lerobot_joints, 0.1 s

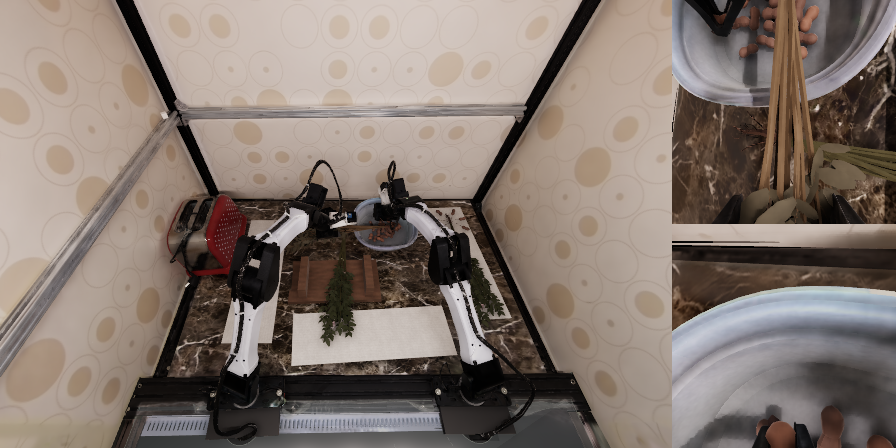R joints 15 153 137 -37 -11 11, 624 -111 51, 53 33 -78, 20 -94 -26, 13. L joints -23 126 104 -35 20 66, 498 57 117, 36 -49 -79, -92 -6 -38, 49. Camera -127 67 896, 64 -1 -77, -1 -100 0
{"right_j1.pos": 15.5, "right_j2.pos": 152.6, "right_j3.pos": 136.9, "right_j4.pos": -37.2, "right_j5.pos": -11.1, "right_j6.pos": 10.6, "right_grip.pos": 14, "left_j1.pos": -23.3, "left_j2.pos": 125.7, "left_j3.pos": 104.2, "left_j4.pos": -35.1, "left_j5.pos": 19.6, "left_j6.pos": 65.6, "left_grip.pos": 52}

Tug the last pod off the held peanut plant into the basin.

{"right_j1.pos": 15.6, "right_j2.pos": 152.5, "right_j3.pos": 137.3, "right_j4.pos": -37.5, "right_j5.pos": -11.1, "right_j6.pos": 10.4, "right_grip.pos": 56, "left_j1.pos": -23.3, "left_j2.pos": 125.7, "left_j3.pos": 104.3, "left_j4.pos": -35.1, "left_j5.pos": 19.6, "left_j6.pos": 65.6, "left_grip.pos": 13}
